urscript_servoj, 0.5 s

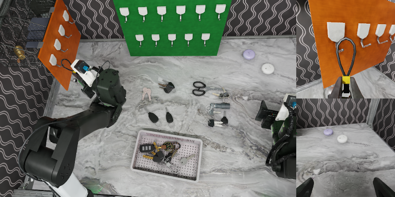R joints -2 90 14 57 6 5, 364 -343 88, 93 -16 -33, -18 -98 -4, 90. L joints -18 103 50 48 -77 -8, 417 351 223, 48 88 0, 87 -48 6, 11. Camera -3 -1 868, 44 13 -89, 7 -99 -11
servoj([-0.0401, 1.5669, 0.2434, 0.9918, 0.1097, 0.0829]) # right
rq_move(0) # right
servoj([-0.3101, 1.7941, 0.8808, 0.8460, -1.3490, -0.1442]) # left
rq_move(224) # left

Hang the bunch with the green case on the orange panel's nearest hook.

servoj([-0.2835, 1.8034, 0.8755, 0.8248, -1.3471, -0.1513]) # left
rq_move(237) # left
